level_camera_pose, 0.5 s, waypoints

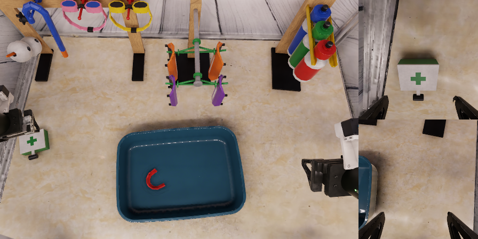R 327 536 90, -5 85 52, 100 1 7, 87. L -458 663 196, -1 100 4, 96 0 28, 90. Camera 754, 0 94 34, 100 0 0
R582634273495585552600501507087 L386666299499600504596500528090

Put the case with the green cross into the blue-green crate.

R582634273496586552600501507088 L386667297500600501596500527091
